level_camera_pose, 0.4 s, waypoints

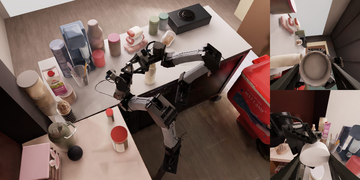R -16 949 745, -89 1 -45, -45 -11 89, 66. L -23 948 733, 33 -8 94, 4 -99 -10, 83. Camera 1209, 0 85 53, 100 0 0
R496737436411501455455489589066 L494737433533492594504401490083

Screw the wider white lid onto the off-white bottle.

R501736440410502457457486589061 L491738429533492594508401489092
